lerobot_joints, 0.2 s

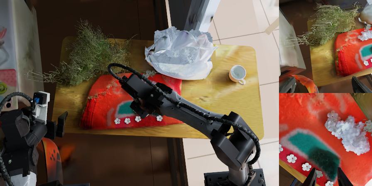R joints 48 113 84 -47 5 3, 302 -5 74, 24 13 -96, 68 -73 7, 37. L joints 9 48 40 -37 21 19, 265 292 186, 71 -25 -66, -32 -95 1, 93. Camera 4 30 1124, 31 -2 -95, -8 -100 0
{"right_j1.pos": 47.6, "right_j2.pos": 112.8, "right_j3.pos": 84.4, "right_j4.pos": -46.6, "right_j5.pos": 5.3, "right_j6.pos": 3.4, "right_grip.pos": 40, "left_j1.pos": 9.3, "left_j2.pos": 48.4, "left_j3.pos": 40.3, "left_j4.pos": -36.7, "left_j5.pos": 20.9, "left_j6.pos": 18.8, "left_grip.pos": 100}

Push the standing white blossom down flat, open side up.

{"right_j1.pos": 47.1, "right_j2.pos": 119.3, "right_j3.pos": 91.3, "right_j4.pos": -55.7, "right_j5.pos": 2.1, "right_j6.pos": -2.0, "right_grip.pos": 39, "left_j1.pos": 9.3, "left_j2.pos": 48.4, "left_j3.pos": 40.3, "left_j4.pos": -36.7, "left_j5.pos": 20.9, "left_j6.pos": 18.8, "left_grip.pos": 100}
